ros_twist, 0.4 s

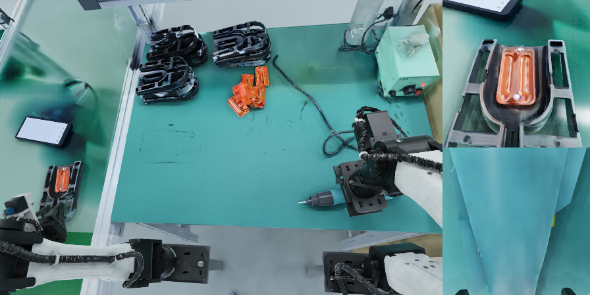R 161 -182 31, -2 14 -99, -98 -21 -1, 62. L 111 537 29, 85 19 -50, 22 -98 -1, 33. Camera 0 0 702, 38 15 -91, 5 -99 -14

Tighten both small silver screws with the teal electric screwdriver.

right_twist: {linear: {x: 0.007, y: 0.001, z: 0.145}, angular: {x: 0.01, y: 0.00, z: 0.00}}
right_gripper: {position: 0.062}
left_twist: {linear: {x: -0.053, y: -0.010, z: 0.125}, angular: {x: 0.00, y: 0.01, z: 0.01}}
left_gripper: {position: 0.034}
